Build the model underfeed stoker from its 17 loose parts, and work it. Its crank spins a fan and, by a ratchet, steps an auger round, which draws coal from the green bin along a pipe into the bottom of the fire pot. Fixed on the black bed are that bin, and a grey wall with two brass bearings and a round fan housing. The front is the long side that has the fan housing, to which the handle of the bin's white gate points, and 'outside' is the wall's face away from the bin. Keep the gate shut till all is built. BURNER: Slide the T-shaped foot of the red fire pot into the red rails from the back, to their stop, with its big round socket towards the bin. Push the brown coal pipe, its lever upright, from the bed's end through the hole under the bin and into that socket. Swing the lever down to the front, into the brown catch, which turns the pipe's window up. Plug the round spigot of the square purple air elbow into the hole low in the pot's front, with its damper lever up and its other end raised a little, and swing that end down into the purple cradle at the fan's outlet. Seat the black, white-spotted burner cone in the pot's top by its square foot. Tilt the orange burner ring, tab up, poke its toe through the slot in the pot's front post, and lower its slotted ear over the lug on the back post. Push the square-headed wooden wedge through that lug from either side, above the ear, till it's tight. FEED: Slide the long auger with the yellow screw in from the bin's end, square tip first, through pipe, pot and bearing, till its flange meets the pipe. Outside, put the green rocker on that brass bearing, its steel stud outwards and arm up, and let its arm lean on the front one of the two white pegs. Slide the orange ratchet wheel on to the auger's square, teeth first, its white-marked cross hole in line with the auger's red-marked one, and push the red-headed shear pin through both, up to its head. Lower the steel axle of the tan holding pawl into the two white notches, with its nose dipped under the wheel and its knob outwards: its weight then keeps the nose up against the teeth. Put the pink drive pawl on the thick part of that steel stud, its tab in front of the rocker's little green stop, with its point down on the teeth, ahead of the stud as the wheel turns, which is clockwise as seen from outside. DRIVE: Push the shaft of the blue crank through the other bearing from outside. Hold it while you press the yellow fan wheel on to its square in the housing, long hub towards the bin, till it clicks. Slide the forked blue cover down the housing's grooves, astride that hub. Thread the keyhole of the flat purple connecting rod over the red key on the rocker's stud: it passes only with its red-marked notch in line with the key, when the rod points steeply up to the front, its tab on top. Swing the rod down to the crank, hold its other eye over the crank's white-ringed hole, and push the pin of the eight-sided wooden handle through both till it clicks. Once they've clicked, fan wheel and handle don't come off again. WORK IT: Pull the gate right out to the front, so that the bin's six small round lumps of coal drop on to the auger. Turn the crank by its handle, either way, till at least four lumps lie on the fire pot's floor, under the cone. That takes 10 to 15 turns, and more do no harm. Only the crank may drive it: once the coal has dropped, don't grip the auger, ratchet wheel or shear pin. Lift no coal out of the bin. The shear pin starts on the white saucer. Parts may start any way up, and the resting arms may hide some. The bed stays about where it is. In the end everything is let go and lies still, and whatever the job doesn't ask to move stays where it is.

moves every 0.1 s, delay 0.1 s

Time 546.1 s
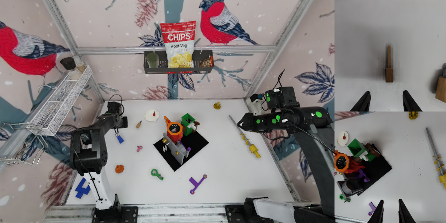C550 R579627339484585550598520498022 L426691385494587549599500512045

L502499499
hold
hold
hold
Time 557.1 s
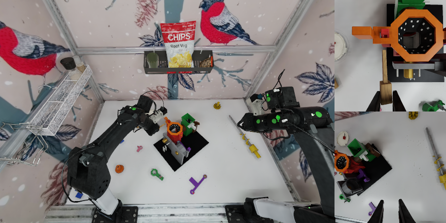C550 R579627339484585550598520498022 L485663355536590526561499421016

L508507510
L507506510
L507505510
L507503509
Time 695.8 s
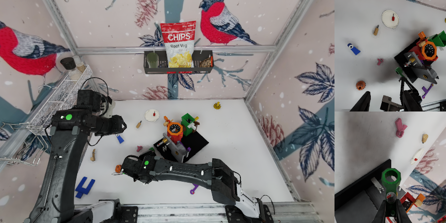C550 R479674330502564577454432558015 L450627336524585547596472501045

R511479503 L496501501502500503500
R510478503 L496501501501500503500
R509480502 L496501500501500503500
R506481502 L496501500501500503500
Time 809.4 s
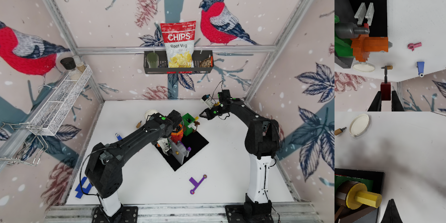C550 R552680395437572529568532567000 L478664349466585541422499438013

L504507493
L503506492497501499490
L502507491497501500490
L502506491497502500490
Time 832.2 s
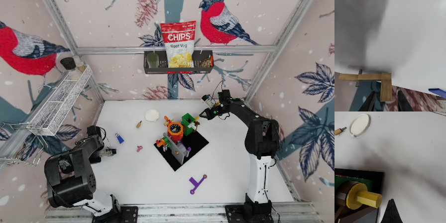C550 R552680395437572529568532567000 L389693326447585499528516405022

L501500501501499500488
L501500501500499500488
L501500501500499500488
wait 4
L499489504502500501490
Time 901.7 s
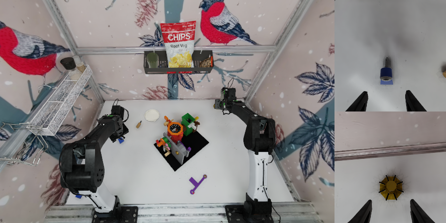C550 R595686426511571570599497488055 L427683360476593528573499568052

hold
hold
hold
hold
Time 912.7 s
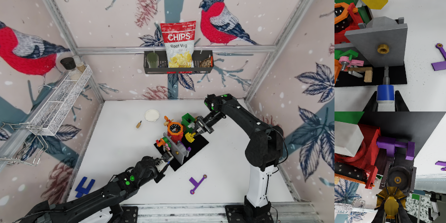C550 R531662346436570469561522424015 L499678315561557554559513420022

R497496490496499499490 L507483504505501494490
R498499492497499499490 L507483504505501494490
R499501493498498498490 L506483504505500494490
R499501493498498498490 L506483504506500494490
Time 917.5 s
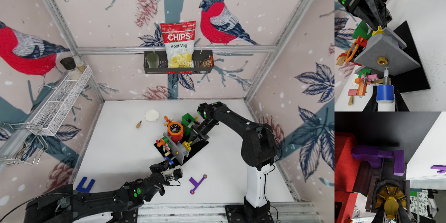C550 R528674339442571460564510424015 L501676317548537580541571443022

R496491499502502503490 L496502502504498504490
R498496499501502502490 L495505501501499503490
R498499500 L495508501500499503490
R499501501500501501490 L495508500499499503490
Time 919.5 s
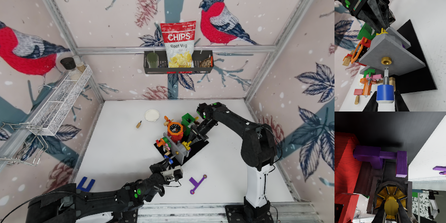C550 R527675340442571461564510423015 L500675318547535581540574446022

L499503500
L499502501
L499502501
L499502500
L499502500
L499502500
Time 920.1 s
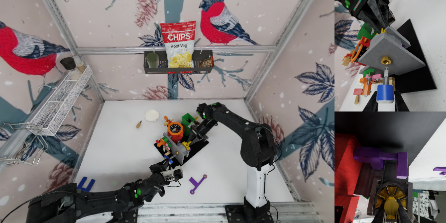C550 R527675340441571461563510423015 L500676318547535581540574446022

L499502500
L500502499
L500502499
L499502500
L499502500
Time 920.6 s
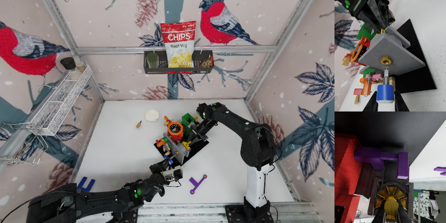C550 R527675340441571461563510423015 L500676318547535581540574446022

L499502500
L499502500
L499502500
L499502501
L500502502500499500490
L501501503
L502500503
L502499503
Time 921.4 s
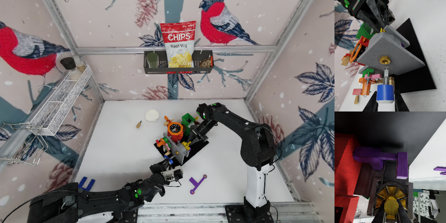C550 R527675340441570461563510423015 L500677318546535581539574445022

L502497502
L501497502
L501497502
L501497502
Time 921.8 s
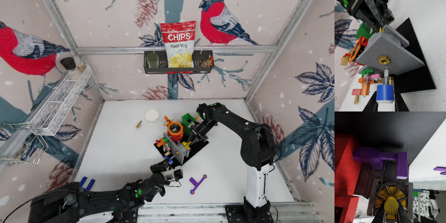C550 R527675340441570461563510423015 L500677318546535581540574446022

L501497502
L501497502
L501497502
L501497502
L501497502
L501497502
L502497502
L502497501
L502497501
L502497501
L502497501
L502497501
L502497501
L501498501
hold
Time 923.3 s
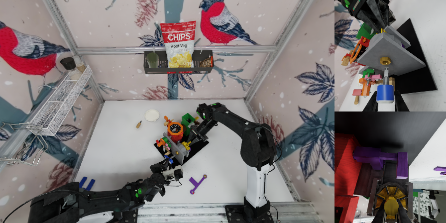C550 R527675340441570461563510423015 L501676318546535582540574446022

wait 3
L500500501500499500490
L501500501
L501500502
L500499502
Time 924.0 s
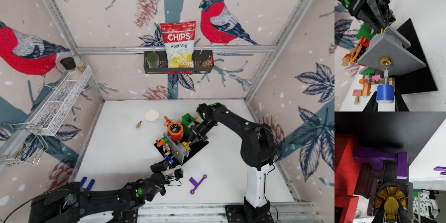C550 R527675340441570461563510423015 L501676319546535582540574446022

L500499502
L500498501
hold
hold
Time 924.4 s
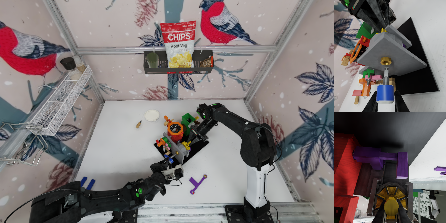C550 R527675340441570461563510423015 L501676319545535582541574446022

L501499501
L502499502500500499490
L503499503
L505499503
L506499503
L507499503
L506499502
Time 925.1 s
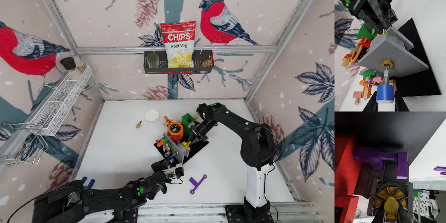C550 R527675340441570461563510423015 L502676320545535582541574446022

L505499502
L503499502
L502500501
hold
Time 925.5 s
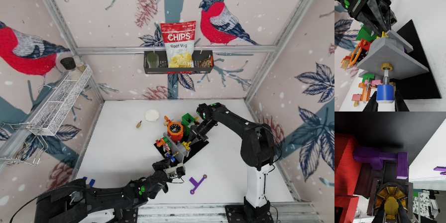C550 R527675340441570461563510423015 L503676321545535582541574446022

hold
hold
L502500502
L503500503
L506500505
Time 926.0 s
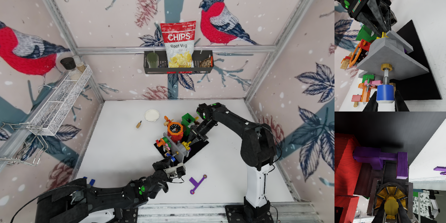C550 R527675340441570461563510423015 L503676321545535582541574446022

L508500506
L509500507
L509500507
L507500505
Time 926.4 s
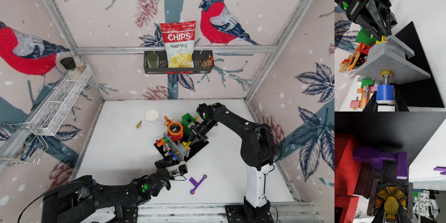C550 R527675340441570461563510423015 L506676323545535582541574446022

L506500505
L506500505
L506500505
L505500505
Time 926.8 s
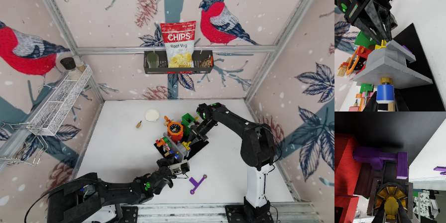C550 R527675340441570461563510423015 L508676325546535582541573446022

L505501504
L503501502
L501501501
L500500501
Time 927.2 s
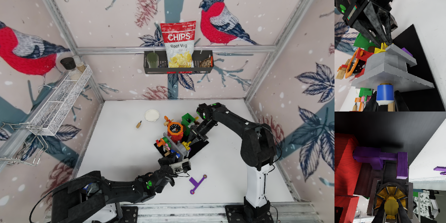C550 R527675340441570461563510423015 L510676326546535582541573446022

L500500501
R499499499 L500500501
R498499499
R496496496
R495492494
R494492494
R493493494
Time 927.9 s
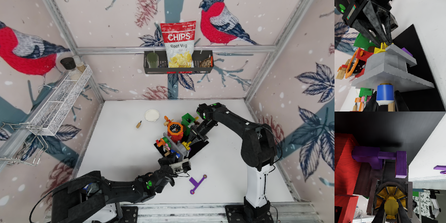C550 R527675339441570461563509422015 L510676326546535582541574446022

R494496496
R496498497
R497502500
R498505501500500500490
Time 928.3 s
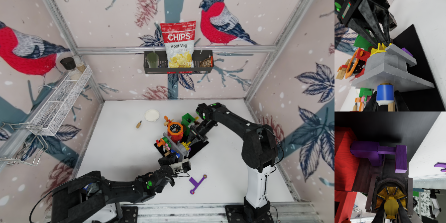C550 R526673338441571461562509422015 L510676326546535582541574446022

R498506502
R497506503
R497505503
R497505502
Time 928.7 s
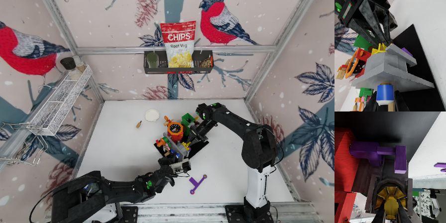C550 R526674338441571461562509422015 L510676326546535582541574446022

R498505502
R498505502
R498505502
R498505502
R498505502
R498505502
R498505501
R498505500
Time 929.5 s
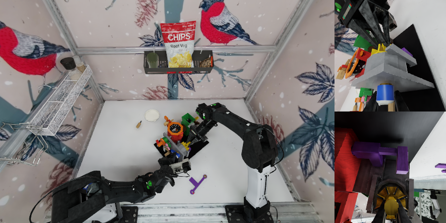C550 R526674339441571461562510422015 L510676326546535582541574446022

R499505500
R499505499
R499504499
R499504499
R499504500
R499504500
R499504499
R499504500
R499504499
R499504500
R499504499
R499504499
R499504500
R499504499
R499506500497499499490
R499508500496500499490
R499508500496500499490
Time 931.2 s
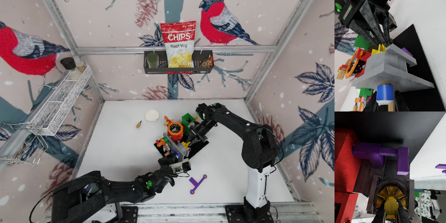C550 R525674339441571461562509422015 L510676326546535582541574446022

R499506500497500499490
R499501500499500500490
R499499500
hold
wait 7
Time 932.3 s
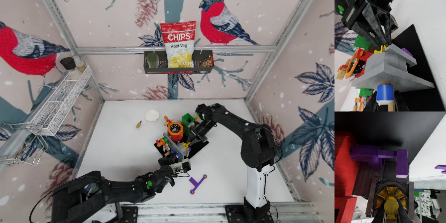C550 R525675339441570460562508422015 L510676326546535582541574446022

hold
hold
hold
hold
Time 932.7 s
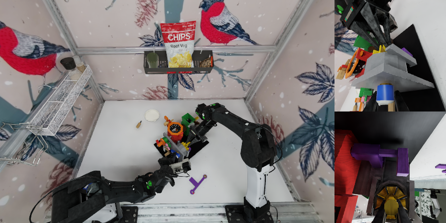C550 R525675339441570460562508422015 L510676326546535582541574446022

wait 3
R499500499
R498500498
R497500498
R497500497500499500490
R498500498
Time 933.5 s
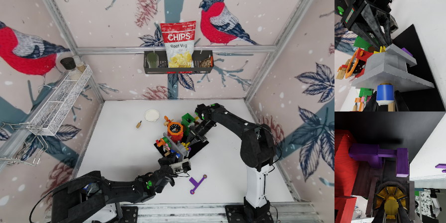C550 R525675338441570460562508422015 L510676326546535582541574446022

hold
hold
hold
R499500500
hold
R499500499
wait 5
R499500500
R498500499
R497500498
R496500498
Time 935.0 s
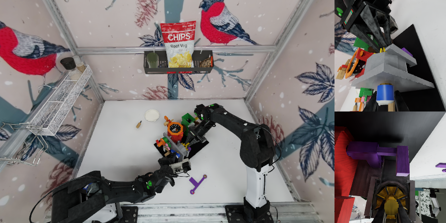C550 R524675337442570459563507423015 L510676326546535582541574446022

R496500497
R496500497
R497500497
R496500497
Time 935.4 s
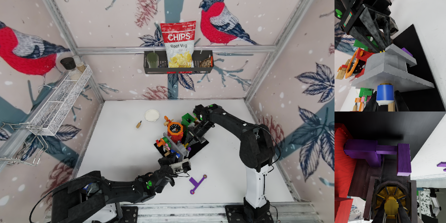C550 R523675337442570458563507423015 L510676326546535582541574446022

R496500497
R497499498
hold
R500499500503500499490
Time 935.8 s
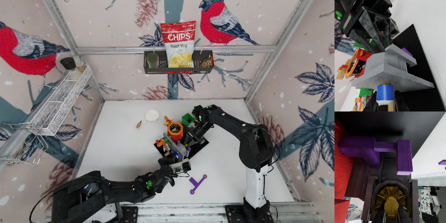C550 R522675336441569457563506422015 L510676326546535582541574446022

R500499500503500500490
R500499500503499500490
R499499500504499500490 L501500501
R498499499504499500490
R496499497504499499490 L501501502
R495499496504499499490 L502500502
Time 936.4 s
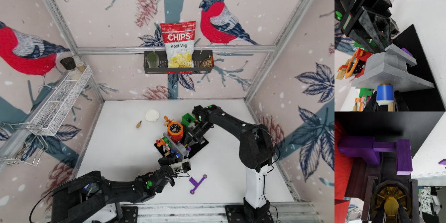C550 R521675335441569457563505422015 L510676326546535582541574446022

R494499495504499499490 L502501502
R494499496504500499490 L502500503
R495499497504500499490 L502500503
R495499496504499499490 L502500503
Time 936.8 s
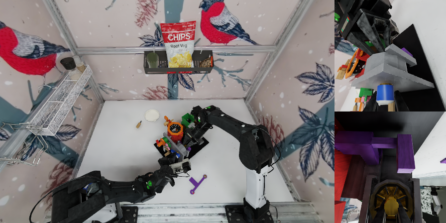C550 R520675334441569458562505422015 L510676326546535582541574446022

R495499497504499500490 L502500503
R495499497504499500490 L502501503
R495499497504498500490 L502500503
R495499497504498500490 L502500503
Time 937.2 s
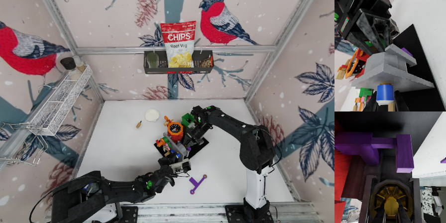C550 R520675334442570458562505421015 L510676326546535582541574446022

R495499497504498501490 L502500503
R495499497504498501490 L502500503
R495499497504498500490 L502500503
R495499497504498500490 L502500503
R495499497504498500490 L502500503
R495499497504498500490 L502500503
R495499497504498501490 L502500503
R495499497504498501490 L502500503
R496500497503498501490 L502500503
R496500497 L502501503
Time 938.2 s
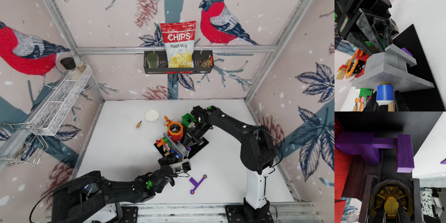C550 R520675334442570459562506422015 L510676326546535582541574446022

R495499497 L502500503
R495499496 L503500503
R494500496 L503500503
R493499495502498501490 L503500504
R492499494503498501490 L504500504
R491499494503498501490 L504500504
R491500493502498501490 L504500504
R491500493 L504500504
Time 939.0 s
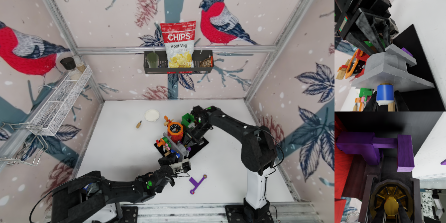C550 R520675334442571460562506422015 L510676326546535582541574446022

R491500493 L504500504
R491500493501498502490 L504500504
R491500493501498502490 L504500504
R491500493501497502490 L504500504
R491500494501497502490 L504500504
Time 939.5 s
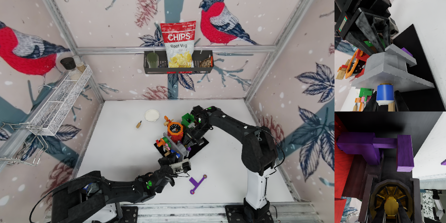C550 R520675334442572461562507421015 L510676326546535582541574446022

R491500493501497502490 L504500504
R491500493501497502490 L504500504
R491500494501497502490 L504500504
R491500494501497502490 L504500504
R491500494501497502490 L504500504
R491500493501497502490 L504500504
R491500493501497502490 L504500504
R492500495501497502490 L503500503
R494500496500497501490 L502500502
R496500497500497501490 L500500501
R498500499 L499500500
R499500500 L498501500
R500500501 L498501499
R502500501 L497501499
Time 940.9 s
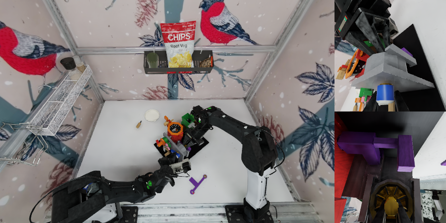C550 R520675334443572461562507422015 L510676326546535582541574446022

R502500501 L497501499
L497501499
L497501499
L497501499
